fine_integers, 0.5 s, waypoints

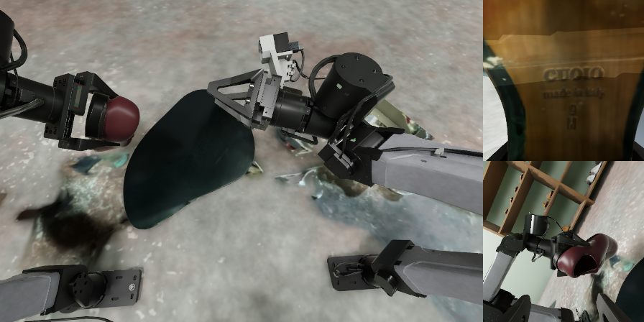R 285 15 297, 29 95 6, 45 -8 -89, 63. L 296 225 223, 25 -54 -80, 89 -19 41, 82. Camera 44 -1 542, 44 -4 -90, -6 -100 2
28536,1493,29725,-15377,-1357,-6135,6266,29571,22458,22326,20344,14644,-1597,8205

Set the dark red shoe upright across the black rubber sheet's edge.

26917,5784,31909,-12474,-2061,-4964,6206,30468,14910,27812,16943,13078,-4055,4160
